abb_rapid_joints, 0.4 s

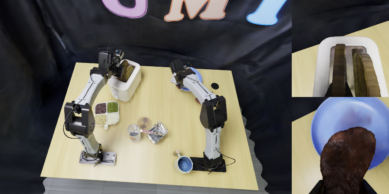R joints 24 125 106 -50 23 47, 488 -161 113, 47 -22 -86, -45 -89 -2, 51. L joints -7 103 87 -28 11 10, 495 219 211, 68 -27 -69, -36 -93 1, 14. Camera -100 44 1002, 46 1 -89, 6 -100 1
T_ROB_R: MoveAbsJ [24.3,124.6,106.0,-49.7,22.9,46.7], vmax, fine, tool0;
T_ROB_R: g_MoveTo 50.8;
T_ROB_L: MoveAbsJ [-6.8,103.1,86.8,-28.1,11.1,9.5], vmax, fine, tool0;
T_ROB_L: g_MoveTo 14.0;

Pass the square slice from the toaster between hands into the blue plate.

T_ROB_R: MoveAbsJ [34.9,112.1,77.8,-38.1,28.0,60.0], vmax, fine, tool0;
T_ROB_R: g_MoveTo 44.7;
T_ROB_L: MoveAbsJ [-6.0,101.0,105.2,-46.4,11.8,10.0], vmax, fine, tool0;
T_ROB_L: g_MoveTo 12.6;
